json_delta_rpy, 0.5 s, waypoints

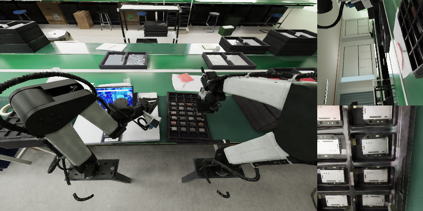R 265 -250 60, 15 0 -99, -8 -100 -1, 33. L 281 -2 133, 56 -83 -2, 7 8 -99, 22. Camera -77 -1 558, 62 -2 -79, -2 -100 1

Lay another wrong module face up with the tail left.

{"right": {"position": {"x": -18.7, "y": -2.3, "z": -39.7}, "rotation": {"roll": -0.5, "pitch": 11.4, "yaw": -0.2}, "grip": 0.34}, "left": {"position": {"x": -0.2, "y": -0.1, "z": 0.0}, "rotation": {"roll": 0.0, "pitch": 0.1, "yaw": 0.0}, "grip": 0.25}}
